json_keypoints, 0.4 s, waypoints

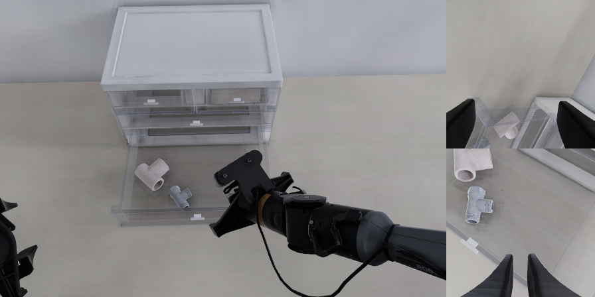R 291 2 123, 54 37 -76, 58 -82 2, 10. L 208 348 190, 60 9 -79, 72 36 59, 67. Camera 12 32 697, 56 -1 -83, -2 -100 0
{"right": {"points": [226.2, -42.1, 213.3, 282.4, 14.6, 122.4, 300.0, -10.3, 122.9]}, "left": {"points": [136.0, 337.2, 284.9, 239.6, 363.5, 215.2, 177.1, 332.1, 164.2]}}

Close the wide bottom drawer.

{"right": {"points": [194.0, -25.1, 174.8, 241.9, 30.5, 78.6, 261.4, 6.2, 79.2]}, "left": {"points": [136.0, 337.3, 284.9, 239.7, 363.7, 215.2, 176.9, 332.2, 164.1]}}
